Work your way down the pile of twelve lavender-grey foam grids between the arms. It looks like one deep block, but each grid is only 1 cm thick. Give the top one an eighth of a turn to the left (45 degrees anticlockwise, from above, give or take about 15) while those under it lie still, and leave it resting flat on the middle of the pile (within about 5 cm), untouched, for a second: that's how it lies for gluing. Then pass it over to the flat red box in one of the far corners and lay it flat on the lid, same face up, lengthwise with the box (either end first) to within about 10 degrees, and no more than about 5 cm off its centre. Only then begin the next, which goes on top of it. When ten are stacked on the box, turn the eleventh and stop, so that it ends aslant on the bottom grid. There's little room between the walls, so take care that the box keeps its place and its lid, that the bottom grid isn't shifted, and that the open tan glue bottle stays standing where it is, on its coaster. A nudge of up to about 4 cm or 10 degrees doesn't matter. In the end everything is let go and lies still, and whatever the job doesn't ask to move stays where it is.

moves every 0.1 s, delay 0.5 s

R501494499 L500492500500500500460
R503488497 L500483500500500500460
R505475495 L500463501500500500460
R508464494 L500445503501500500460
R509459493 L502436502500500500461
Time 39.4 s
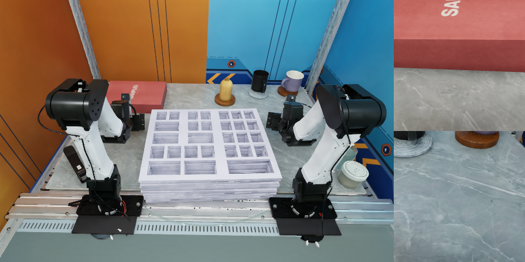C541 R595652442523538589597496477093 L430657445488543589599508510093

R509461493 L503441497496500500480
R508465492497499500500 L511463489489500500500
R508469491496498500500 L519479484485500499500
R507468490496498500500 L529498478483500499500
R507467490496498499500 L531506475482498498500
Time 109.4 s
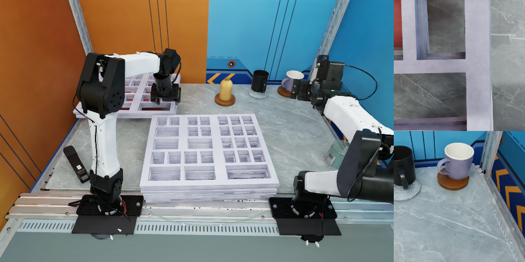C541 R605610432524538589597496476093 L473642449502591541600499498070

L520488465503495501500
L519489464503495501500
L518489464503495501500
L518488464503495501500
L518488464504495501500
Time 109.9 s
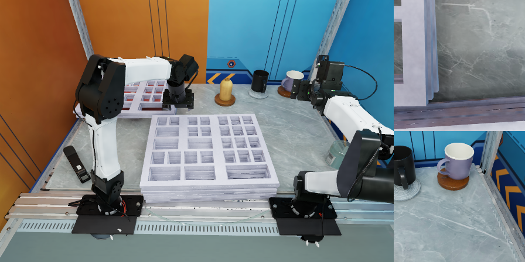C541 R605610432524538589597496476093 L486641437502590543600499498070

L518487465504495501500
L518487467504495501500
L519486469504495501500
L520487471504495501500
L521491470503496502500
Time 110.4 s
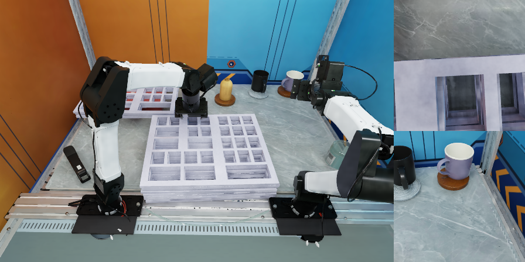C541 R605610432524538589597496476093 L499641424501591542600499499070

L520494469503496502500
L520494469503496503500
L517492472503496502500
L515492475503496502500
L505492485503496503500
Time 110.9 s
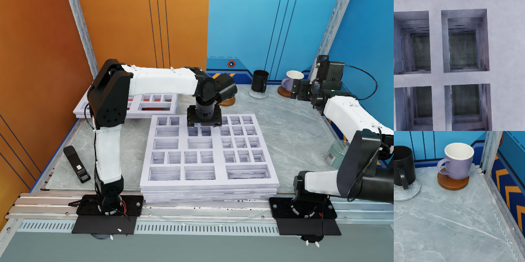C541 R605610432524538589597496476093 L510639410502590544600497500070

L499498492503497503500
L495505497504498503500
L494509498504499503500
L494513499504499503500
L496511500504500502500
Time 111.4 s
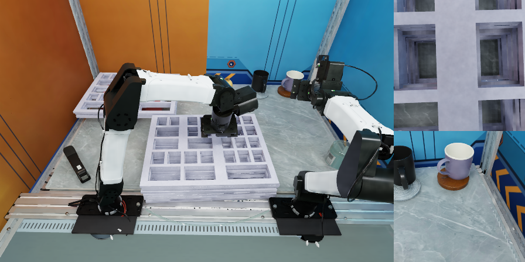C541 R605610432524538589597496476093 L520640399502590543600497501070

L498509500504500502500
L498508500504500502500
L498506500504500502500
L497506500503500502490
L497507500503500502490
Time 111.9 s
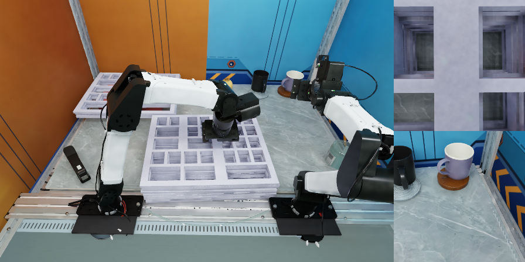C541 R605610432524538589597496476093 L521643396500590543600498504070

L496506500503500503494
L496504500503500503500
L496501500503501503500
L495499499503501503500
L494499499503501503500
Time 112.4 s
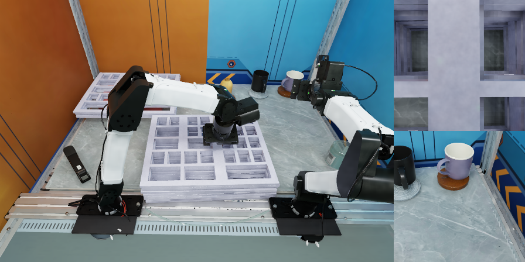C541 R605610432524538589597496476093 L522647396501590543600497504064

L494499499503501503500
L495498499503501502500
L497496500
L498496500
L499495501
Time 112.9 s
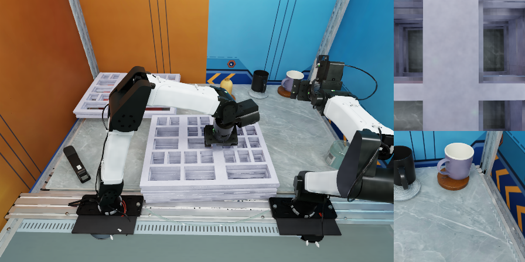C541 R605610432524538589597496476093 L522648397501590543600497504061

L499496500
L500496500
L500496499
L500496499
L500497499
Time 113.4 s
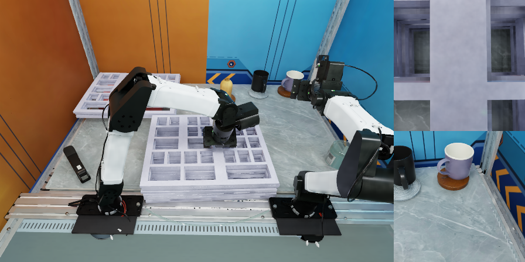C541 R605610432524538589597496476093 L521649396499589546600500504061

hold
hold
hold
hold
L499501500499500501460
L499501500499500501460
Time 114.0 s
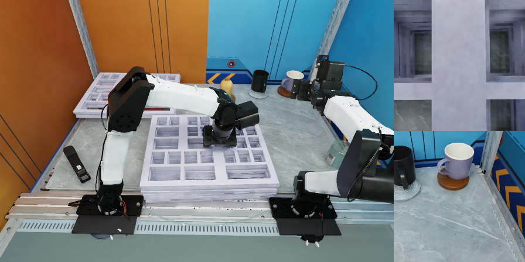C541 R605610432524538589597496476093 L521648397499589546600499504061

L500501500500500501460
L500501500500500501469
L500501500500500500469
L500501500500500500469
hold
hold
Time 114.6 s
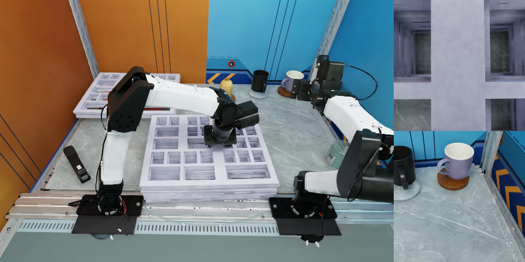C541 R605610432524538589597496476093 L521648396499589546600499504032

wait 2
L500493501500497500490
L500485502499495501490
L500480504499488501490
L501480507500482500490
L497492507500477501490
L492501507499474503490
L490505508499473504490
L490504510500472503490
L488503512501471502490
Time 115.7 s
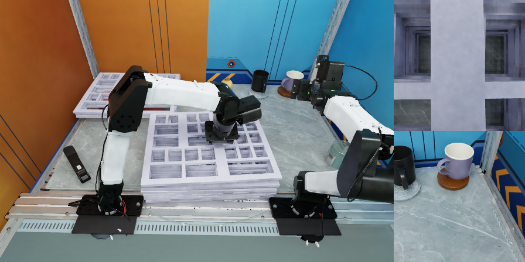C541 R605610432524538589597496476093 L522642397498589546600498509032

L487502511501471502490
L487504511500471503490
L486507510500472503490
L486512507499477503490
L486515503499482504490
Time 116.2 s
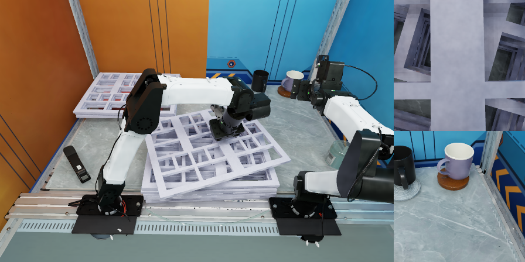C541 R605610432524538589597496476093 L523641398487590543595498532032

L490514501498487503490
L494512501498491502490
L495512501498493502490
L495513502498495502490
L496514501498496502490
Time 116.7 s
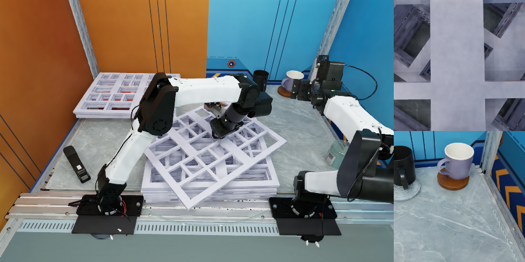C541 R605610432524538589597496476093 L521642403474589538579497561032

L496514501498497502529
L496513502498497502529
L497511502498497502526
L497510502498497501500
L497510502498497501500
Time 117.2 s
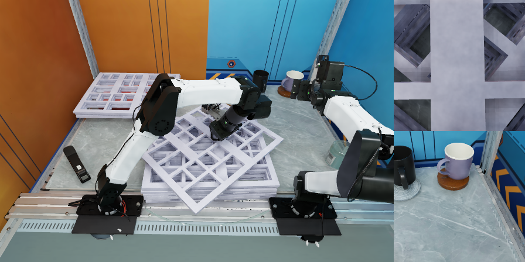C541 R605610432524538589597496476093 L520644403471589536574497567032

L497510502498497501500
L498509502498497501500
L500509501498500501500
L501507499499502501500
L502504499499503500500
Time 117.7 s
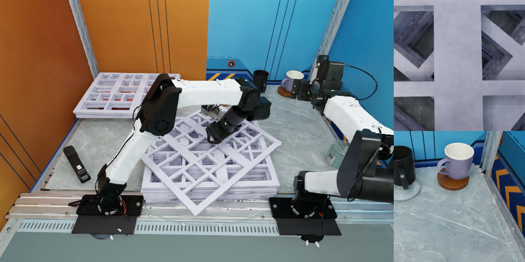C541 R605610432524538589597496476093 L520645402470588536574498567060

L502501499
L502499499
L501498499
L501498499
L500498499
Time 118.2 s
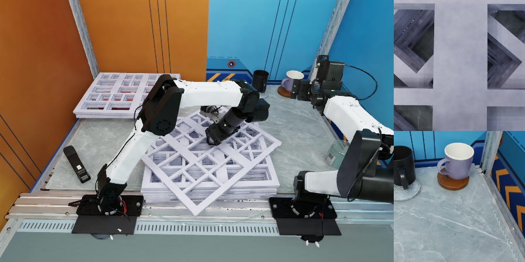C541 R605610432524538589597496476093 L519648403468589534572500569060

L500498499
L500498499
L501498499
L501498499
L501498499
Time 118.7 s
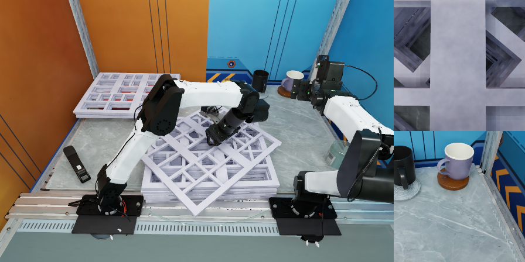C541 R605610432524538589597496476093 L519649403469589534573500568060

L501497500
L500497500
L500498500
L500498500
L500498500
L500498500
L500498500
L500498500
L500498500
L500498500
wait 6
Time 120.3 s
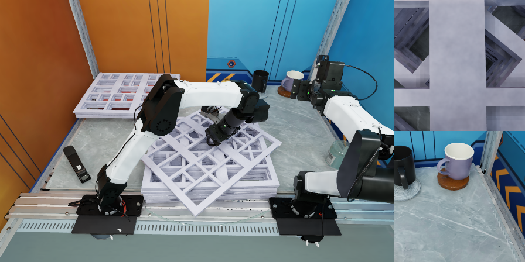C541 R605610432524538589597496476093 L519649403469589534574500567060

L500500500500500500460
L500500500500500500460
L500500500500500500460
L500500500500500500469
L500500500500500500469
L500500500500500500469
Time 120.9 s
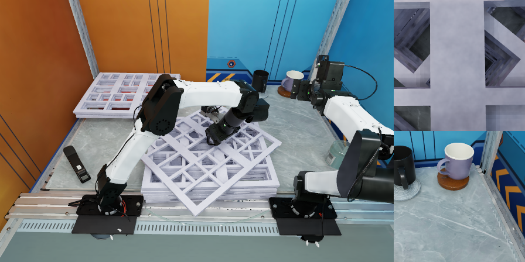C541 R605610432524538589597496476093 L519648403469589534574500567051

L500492500
L500485500
L496474506500502500490
L492467511500503501490
L483473520500506502490
L476481529500508503490
L471488534500510503490
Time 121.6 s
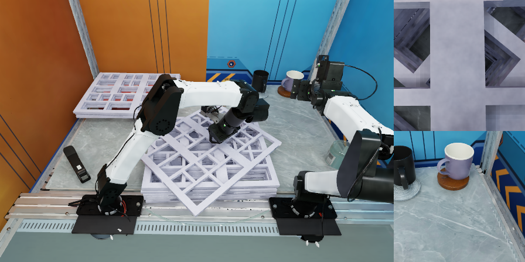C541 R605610432524538589597496476093 L519648403469589534574500567032

L473495538501512503490
L478498539502513502490
L481498540503514501490
L481497541503515500490
L481496542504515500490
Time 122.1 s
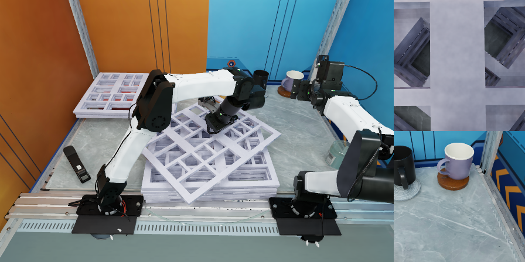C541 R605610432524538589597496476093 L515640408472590534577499564032

L481495542504515500490
L481496541504515500490
L481497540504515500490
L481497540503515500490
L482496540503515499490
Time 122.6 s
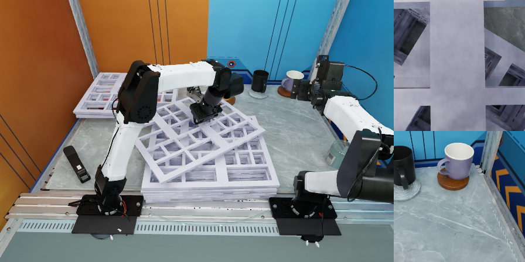C541 R605610432524538589597496476093 L505640419475590535583502556032

L482496540503515499490
L481497539503515499490
L481496538503515498490
L481496539503515498490
L481495539503515498490
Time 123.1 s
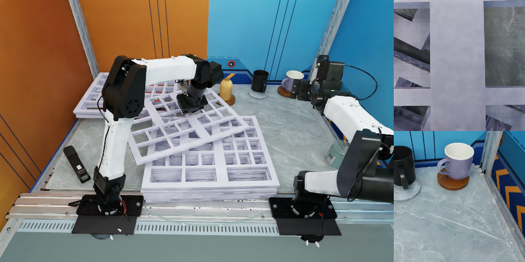C541 R605610432524538589597496476093 L493640433480590539590502543032

L480495539504515498490
L480495538504515498490
L480496538504515498490
L479495539504515498490
L479496540504515499490
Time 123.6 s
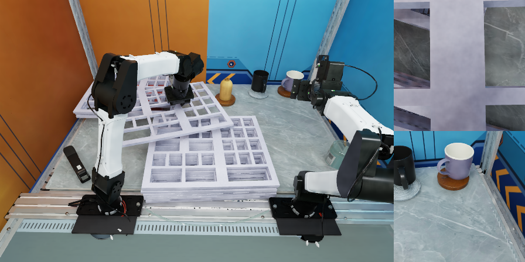C541 R605610432524538589597496476093 L481640445485590540595502530032

L479496542504515499490
L480496545505515498490
L480500545504515498490
L478502545504513499490
L478502545504512499490
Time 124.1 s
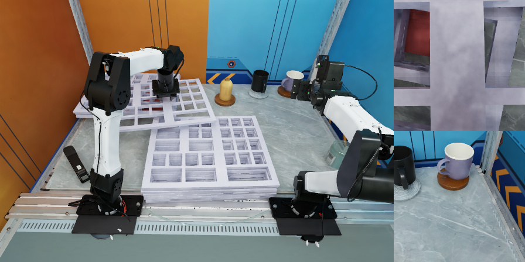C541 R605610432524538589597496476093 L470640455491591541598501518032

L477501545504509499490
L475501544503507499490
L473502542502506500490
L472505540502505500490
L471507539501504500490
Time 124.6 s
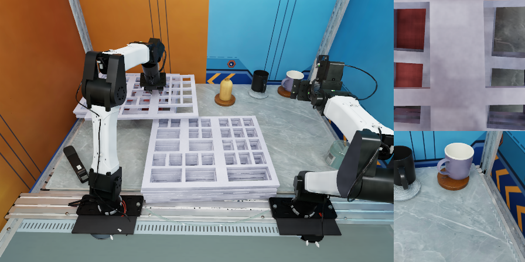C541 R605610432524538589597496476093 L457639467498591542600500504032

L472507538500503500490
L481507529500503499490
L485510523500503499490
L487514518499503499490
L492511519
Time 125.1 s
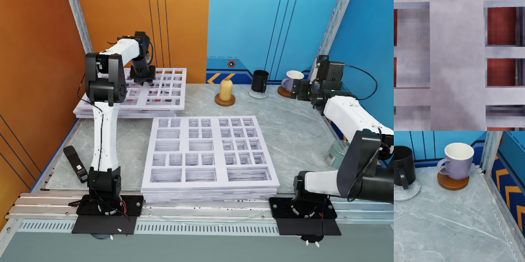C541 R605610432524538589597496476093 L445637481500589545600500500032

L493518516
L496523511
L498524511
L498523513
L498516515504501500490
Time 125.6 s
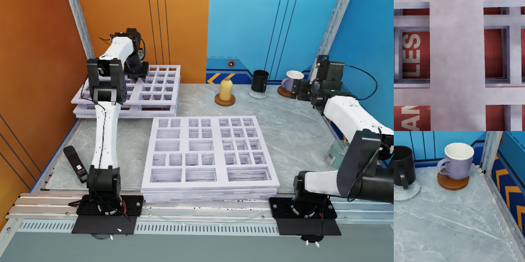C541 R605610432524538589597496476093 L438637489501589545600500499032

L498512517506501500490
L498511516506501499490
L498507511505501499529
L498504504503501500529
L498502501502501500526
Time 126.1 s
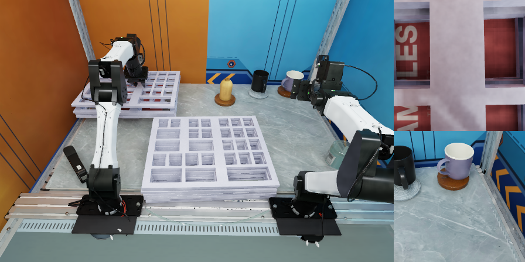C541 R605610432524538589597496476093 L436644489501591541600500498032

L498493506505501499500
L498491508505501499500
L498491509506501499500
L498492510506501499500
L498491510506501499500
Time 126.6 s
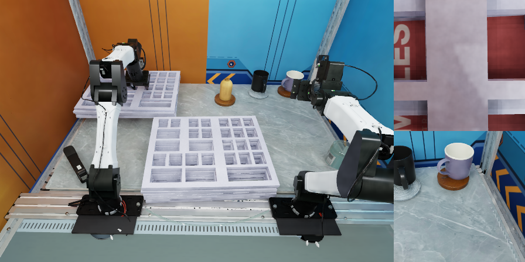C541 R605610432524538589597496476093 L436649490501591541600500498058

L498492509505500499500
L498493508504500500500
L499494505503500500500
L500495504
L501495502
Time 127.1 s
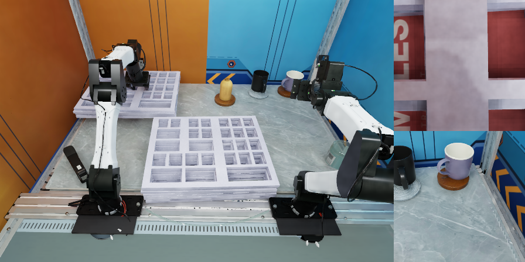C541 R605610432524538589597496476093 L436649489501591541600500498060

L500496501
L500497501
L500497501
L500498501
hold
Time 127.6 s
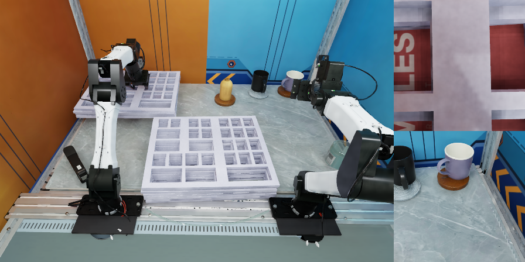C541 R605610432524538589597496476093 L436648491502590544600499497060

hold
hold
hold
hold
hold
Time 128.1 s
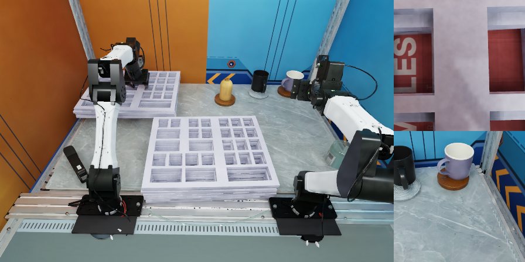C541 R605610432524538589597496476093 L436647492502589545600499497060

L500502499
hold
L500502499
L500502499
hold
L500493499
L500486499
L503476497
L505475492
L513489481496499500511
L521502472494499500511
L527509464494499500506
L533504466
L533499470
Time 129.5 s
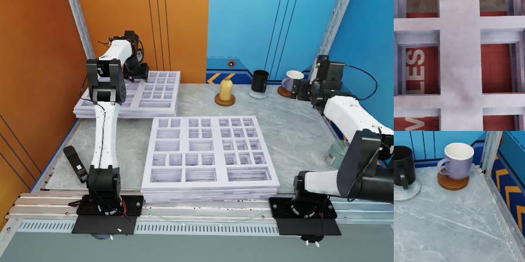C541 R605610432524538589597496476093 L436640493502588548600499497060

L531497474504497500500
L529500475504496500500
L528502474503496500500
L529503474503496500500
L528504473502495500500
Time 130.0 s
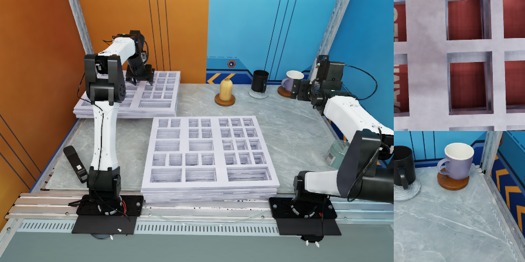C541 R605610432524538589597496476093 L444637480503591542600499496070

L528504472502495501500
L528504472502495501500
L527505471502495501500
L526505470501495500500
L525505470501495500500
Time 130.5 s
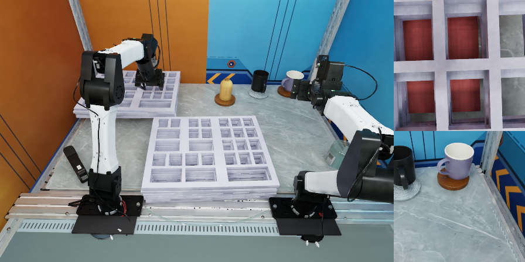C541 R605610432524538589597496476093 L456636468503590544600498496070

L525505469501495501500
L526506469501495501500
L526507468501495501500
L524508468500495501500
L523508467500494502500
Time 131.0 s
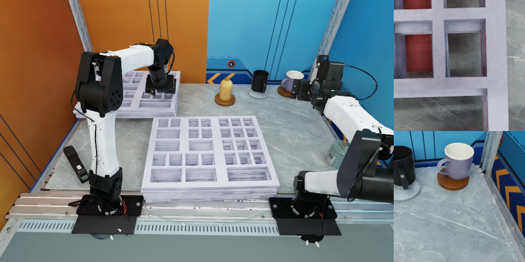C541 R605610432524538589597496476093 L469635455503589545600498497070

L522508467500494502500
L521509465499494503500
L519510464499494503500
L518510464499494504500
L517511463499494504500
